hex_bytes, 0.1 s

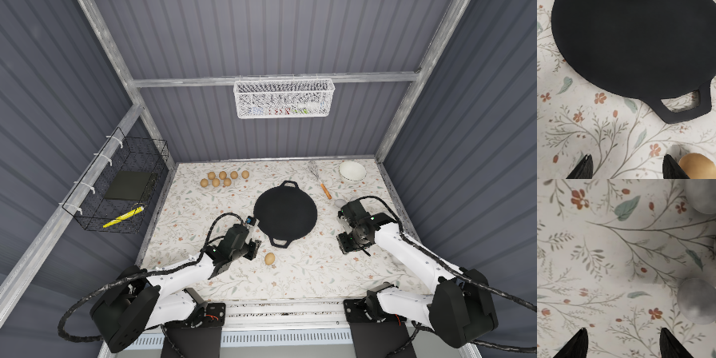R 285 805 342, -1 98 18, 97 -3 25, 54. L -72 818 371, 41 70 59, 87 -11 -48, 53. Camera 890, -1 77 64, 100 2 0

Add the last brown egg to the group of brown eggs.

7D689F8018137EE79A69C7AB88D7C27C680A8226D6
